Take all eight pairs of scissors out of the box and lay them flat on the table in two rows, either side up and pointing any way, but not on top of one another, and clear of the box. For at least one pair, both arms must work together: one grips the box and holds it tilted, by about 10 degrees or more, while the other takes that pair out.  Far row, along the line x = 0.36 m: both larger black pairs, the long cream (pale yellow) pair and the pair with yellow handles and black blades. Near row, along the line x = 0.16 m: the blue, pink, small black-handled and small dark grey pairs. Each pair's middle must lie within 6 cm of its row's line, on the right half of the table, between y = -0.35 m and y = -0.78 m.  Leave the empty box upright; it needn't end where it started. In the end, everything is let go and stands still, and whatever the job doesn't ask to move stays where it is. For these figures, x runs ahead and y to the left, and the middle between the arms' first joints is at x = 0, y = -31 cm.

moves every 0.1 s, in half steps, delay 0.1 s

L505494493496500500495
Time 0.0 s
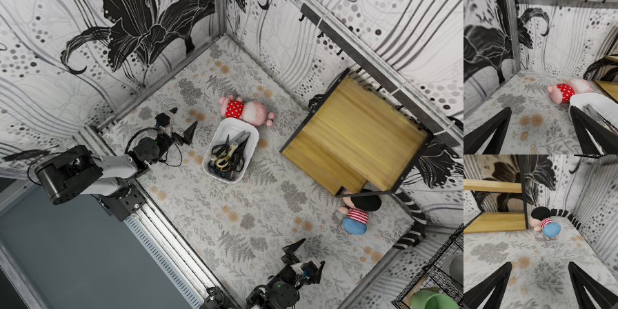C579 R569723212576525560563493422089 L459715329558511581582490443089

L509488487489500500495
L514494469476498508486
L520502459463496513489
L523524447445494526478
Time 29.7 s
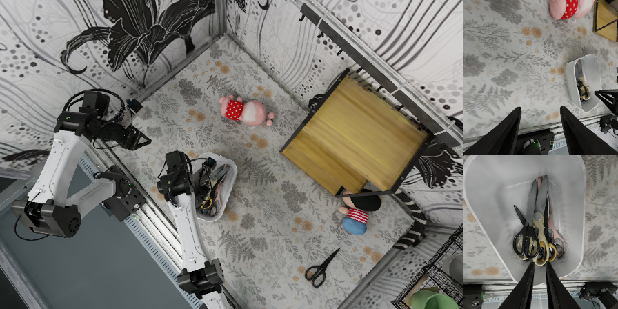C579 R473726261519598498582483445020 L425713307553585506572459444058

R501492503 L508496501502500494500
R502492501 L506496502502500494500
R502492501 L506496502502500494500
R497514501502500494500 L506496502502500494500
R494534500501498487500 L506496502502500494500
R496548500502496477500 L506496502502500494500
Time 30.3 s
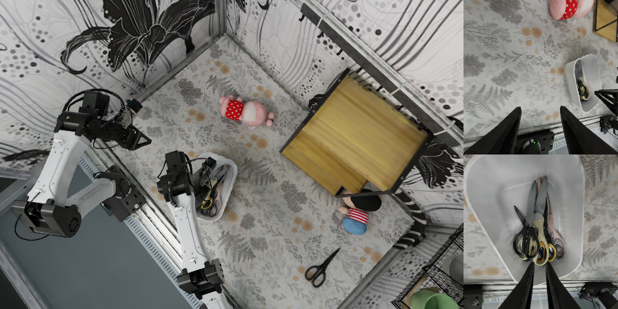C579 R473727261520598498582482445020 L425713307553585506572459444058

R494556500503494471500 L507496503502500494500
R499554504504494474500 L507496503502500494500
R506552507504496478500 L507496503502500494500
R518554509501500485500 L506496502502500494500
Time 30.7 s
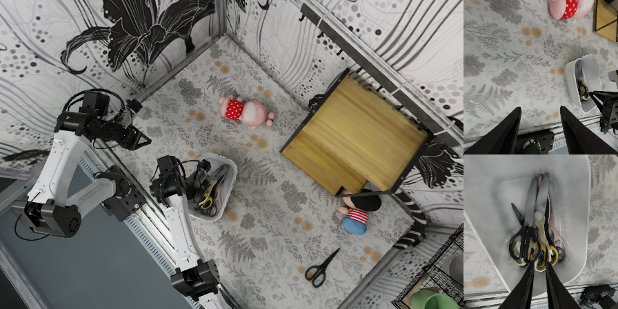C579 R471731260531595500581473448020 L425713307553585506572459444058

R524554509502500490500 L506496502502500494500
R522554509 L506496502
R521554506499502497500 L506496502
R515536510 L506496502
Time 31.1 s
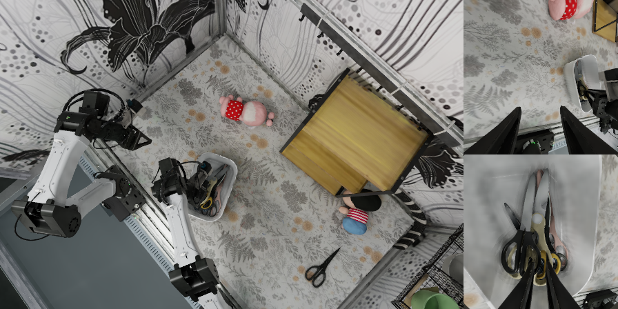C579 R473738260535594500580470449020 L425713307553584506572459444058

R511522511 L506496502
R504516506 L506496502
R502512501 L504498501
R502512501 L504498501
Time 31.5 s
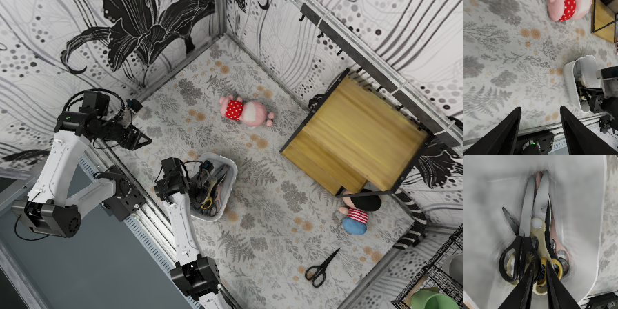C579 R474739261535594501580471447020 L425713307554584506571458444058

R502512501
R502512501
R502512501
R502512501
R502512501
R502512501
R502512501
R502512501
R502510501
R502510501
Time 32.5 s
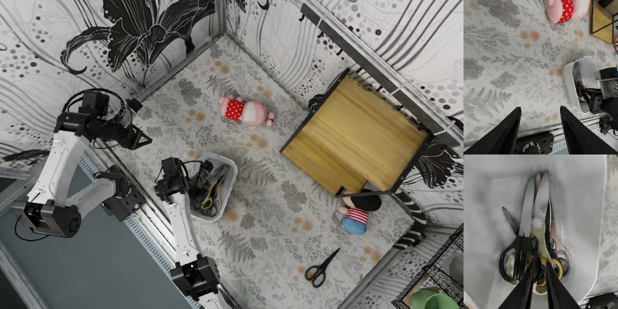C579 R474739261535594501580471448020 L426712308555583507571458443058

R502510501
R502510501
R506520500498500499491
R508528501498500499491
R508526501498500499495
R510524497
R508518497498500499489
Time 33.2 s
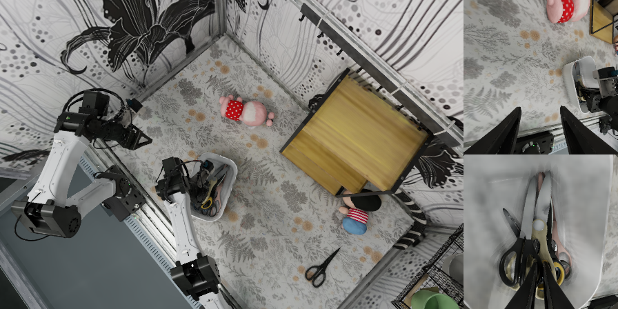C579 R474740262535594502580471448012 L425712308555583507571458443058

R507516494496500499489
R507516494496500499494
R505516493496500499494
R505516493496500499494
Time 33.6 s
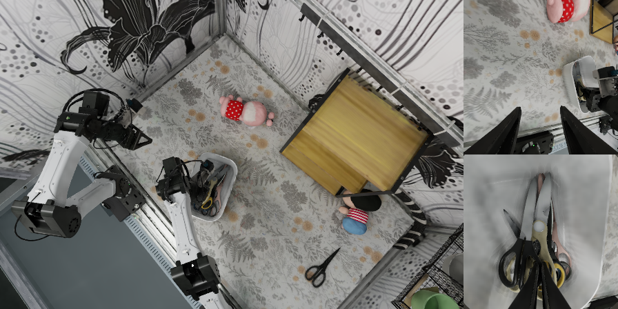C579 R475740262535594502580471448007 L425713307555583507571458444058

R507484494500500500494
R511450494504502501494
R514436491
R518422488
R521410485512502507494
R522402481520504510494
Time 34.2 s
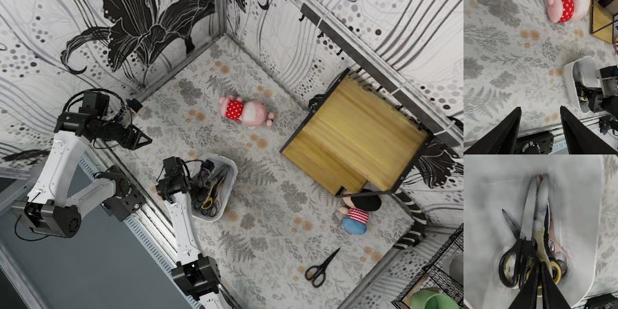C579 R476738261535594501580470448004 L425713307555583507571458444058

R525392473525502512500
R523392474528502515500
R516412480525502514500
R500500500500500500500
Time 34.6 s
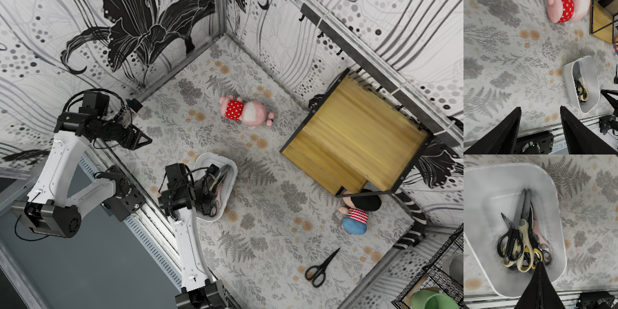C579 R480723257532594510580478445000 L425713307555583507571458444058

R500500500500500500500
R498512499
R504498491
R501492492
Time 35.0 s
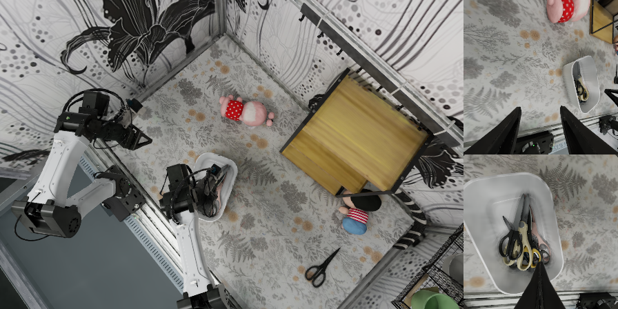C579 R481722258532594511580479444000 L425713307555583507571458444058

R498492493
R487514495497506497514
R477534498492512493507
R462556505489524489511
R446574507490532487500
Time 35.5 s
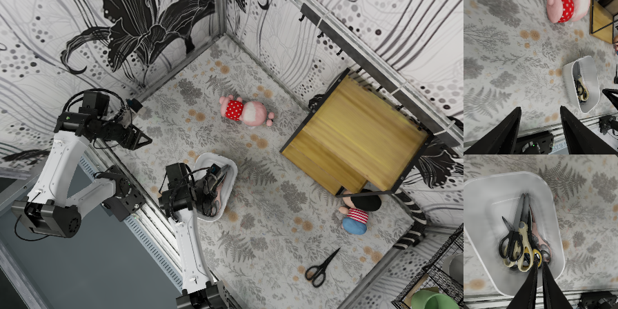C579 R480724259534594509578477442009 L425713307555583507571458444058

R453568499490532487509
R471554493492530488505
R500542489493524491500
R519540490494516493500
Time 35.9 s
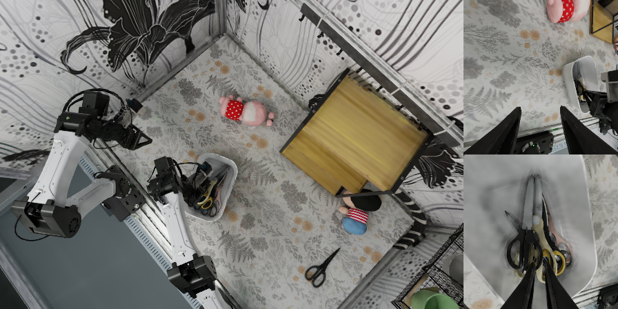C579 R471736261539592501570471435017 L425713307555583507571458444058

R527540487493510495500
R527542487491508496500
R518532492494506498500
R511524494496504499500
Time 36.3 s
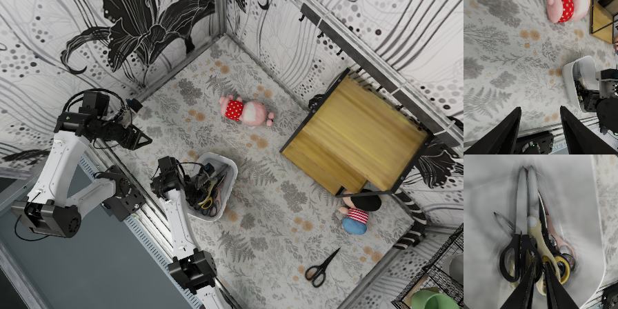C579 R473740261540592497567469433018 L425713307555583507571458444058

R507504492498504499500
R504486491500504500500
R504486491
R504488491
R504488491
R504488491
R504488491
R504488491
R504488491
